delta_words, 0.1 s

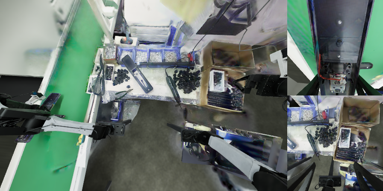R 418 321 126, 3 87 48, 100 0 -7, 95. L -737 562 17, -7 98 -18, 100 6 -6, 74. Camera 642, -3 97 23, 100 3 0

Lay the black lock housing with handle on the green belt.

R right 0 L right 16 down 27 away 8 tipaway 3 tipright 7 close 41
